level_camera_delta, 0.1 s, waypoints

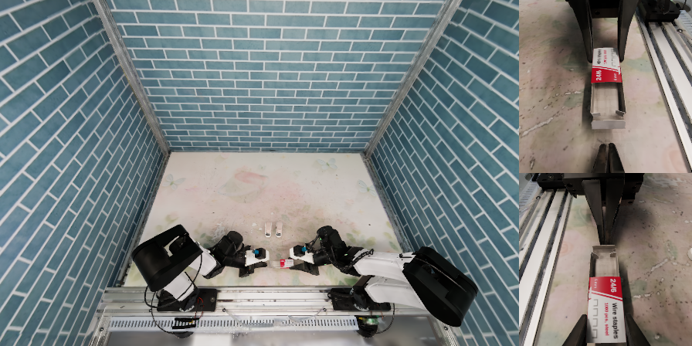R 136 847 252, -84 55 -2, -1 3 100, 31. L 27 865 251, 86 51 0, 0 -1 -100, 3. Camera 884, 1 77 63, 100 -1 0

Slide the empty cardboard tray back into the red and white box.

R499499500502500500498 L513501500501500502500
